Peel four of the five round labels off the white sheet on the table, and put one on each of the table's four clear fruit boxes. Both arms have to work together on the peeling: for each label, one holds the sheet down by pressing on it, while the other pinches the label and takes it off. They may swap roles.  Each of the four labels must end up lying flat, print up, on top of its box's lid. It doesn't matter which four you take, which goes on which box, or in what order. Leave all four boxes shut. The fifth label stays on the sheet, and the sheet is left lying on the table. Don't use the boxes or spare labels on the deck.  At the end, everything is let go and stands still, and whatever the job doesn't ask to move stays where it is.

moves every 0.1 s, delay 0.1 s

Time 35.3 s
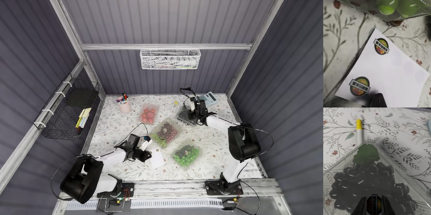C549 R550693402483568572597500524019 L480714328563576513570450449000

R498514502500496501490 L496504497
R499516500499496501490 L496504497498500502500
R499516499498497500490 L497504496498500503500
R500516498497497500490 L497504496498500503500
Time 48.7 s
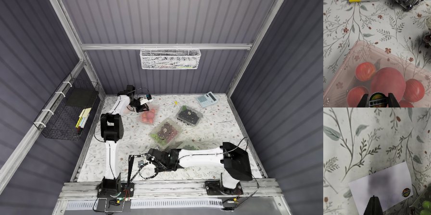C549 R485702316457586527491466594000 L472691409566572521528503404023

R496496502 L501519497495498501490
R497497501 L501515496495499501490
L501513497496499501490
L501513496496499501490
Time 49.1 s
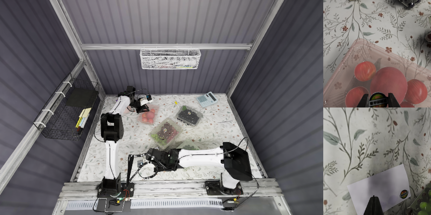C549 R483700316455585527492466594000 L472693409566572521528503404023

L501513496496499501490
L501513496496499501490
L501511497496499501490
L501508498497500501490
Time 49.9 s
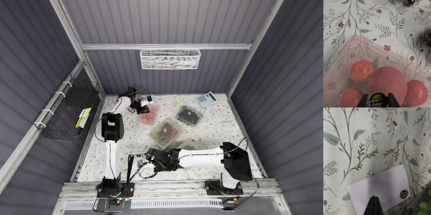C549 R483700316455585527492466594000 L473696409565573519529500404023

hold
L499500499500500501514
L500500499500500501513
L499500500500500501509
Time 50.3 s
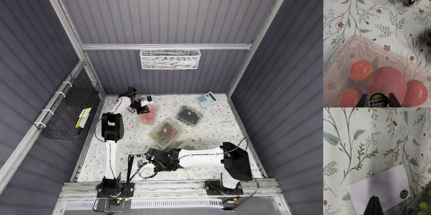C549 R483700316455585527492466594000 L473696408566573519529499404035

hold
hold
hold
R501501500500500500530 L499496500
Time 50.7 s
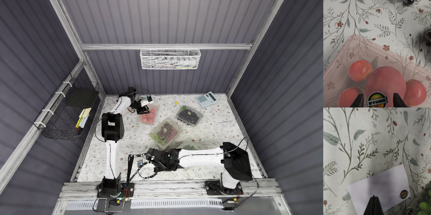C549 R483700316455585527492466594000 L473696408565573519529499404035

R501501500500500500530 L499491500
R500501500500500500520 L495480499500500500505
L492468498501500499505
L488463496
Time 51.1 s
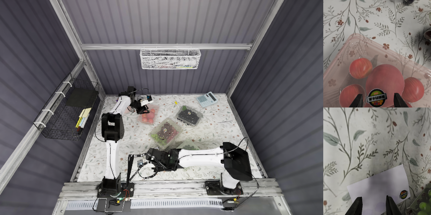C549 R483700316455585527492466594030 L472692408564575519529499404039

L485463493
L486472494
L490480496
L496487496501501497500
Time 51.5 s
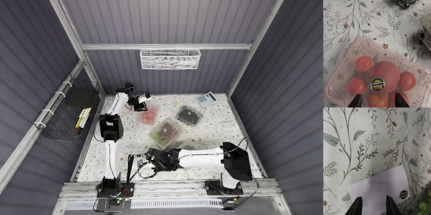C549 R483700316455585527492466594030 L468686407563576518529499404039

L499487498502501497500
L500487500503501497500
L500486501503501497500
L500487501503501497500
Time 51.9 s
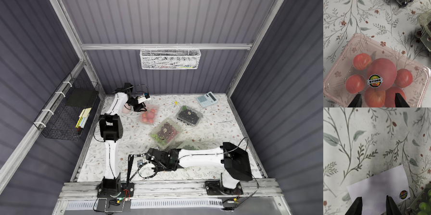C549 R483700316455585527492466594030 L468686407563576517529498404039

L500488501503500497500
L500491500502500498500
L500493500
L501494500
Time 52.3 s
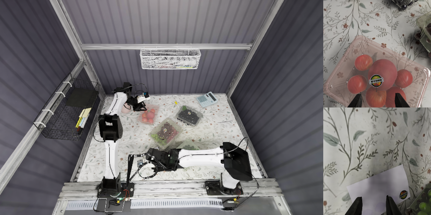C549 R483700316455585527492466594030 L468685407564574517528498404039

L501494500
L500495500
L500497500
hold
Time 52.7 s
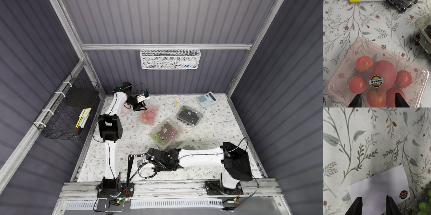C549 R483700316455585527492466594030 L468683407565574519528499404039

L500502500
L500504500
L500503500
L500503500
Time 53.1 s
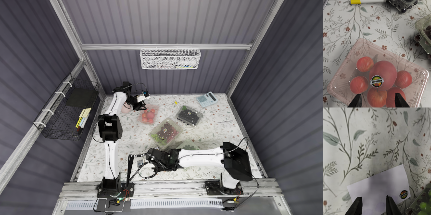C549 R483700316455585527492466594030 L468683407565574519528500404039

L500503500
L500503500
L500503500
L500503500
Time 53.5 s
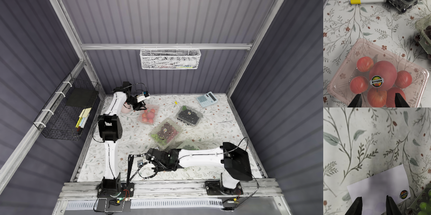C549 R483700316455585527492466594030 L468683407565574519528500404039

L500503500
L500502500
L500502500
L500502500
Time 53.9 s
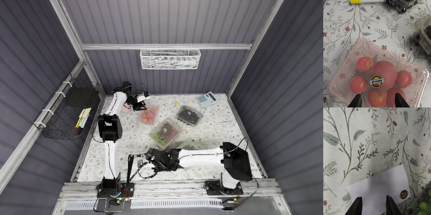C549 R483700316455585527492466594030 L468683407565574519528500404039

L500502500
L500502500
L500502500
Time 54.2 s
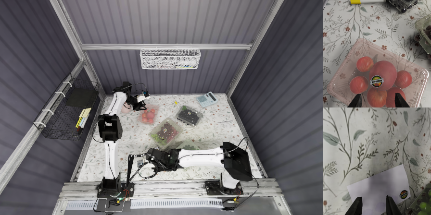C549 R483700316455585527492466594030 L468683407565574519528500404039

L500502500
L500502500
done
